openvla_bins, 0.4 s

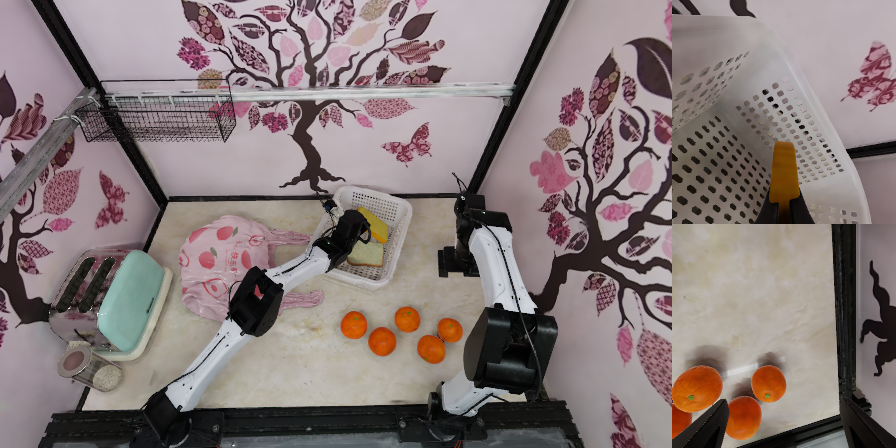R 323 127 834, 21 53 82, 97 -2 -24, 82. L 75 -25 1076, 31 -48 82, 61 -57 -55, 7. Camera 913, -1 -63 -77

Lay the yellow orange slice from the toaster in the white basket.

128 128 128 128 128 128 225 128 128 128 128 128 128 2
